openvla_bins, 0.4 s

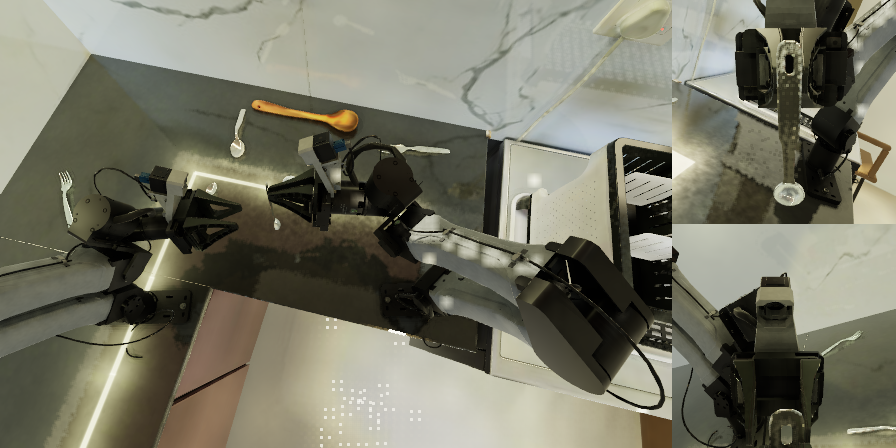R -98 -49 481, -100 -5 -7, -1 -77 63, 13. L -180 -12 515, 100 -8 -4, 4 77 -64, 42. Camera 676, 1 -31 -95

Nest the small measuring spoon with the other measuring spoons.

128 129 128 128 128 128 26 128 128 128 128 128 128 117
